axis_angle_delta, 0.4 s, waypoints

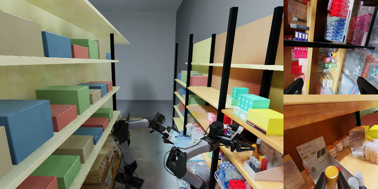R 42 -474 138, -39 -92 7, -90 37 -24, 20. L 224 -53 15, 7 -90 -43, -31 39 -87, 92. Camera -841 -213 574, 91 37 -21, 38 -93 0

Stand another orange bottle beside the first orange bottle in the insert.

right position: 1.0 -1.2 -3.7; rotation: 0.70 0.71 0.00 9.4; gripper: 0.0
left gripper: 9.2
